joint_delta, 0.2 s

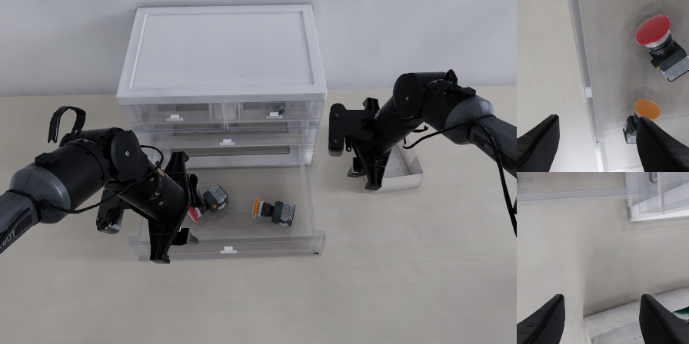R joints 7 115 -88 10 53 -76, 432 -155 113, 22 19 -96, 97 -11 20, 51. L joints -23 94 -61 -20 52 -91, 296 129 142, 10 -31 -94, 98 -11 14, 54. Camera 12 32 697, 56 -1 -83, -2 -100 0

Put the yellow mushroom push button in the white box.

R538480528492504572501 L542427569509475517507
